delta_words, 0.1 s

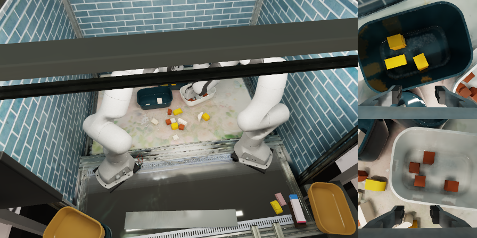R 124 1087 985, 0 100 -4, 81 2 59, 42. L -57 1090 1128, 1 100 -2, 97 -1 -24, 55. Camera 1191, 0 81 59, 100 0 0

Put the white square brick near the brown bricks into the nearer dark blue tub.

R right 41 down 8 near 75 tipaway 2 ccw 3 open 2 L left 1 up 9 near 108 tipaway 1 cw 11 tipleft 1 open 1
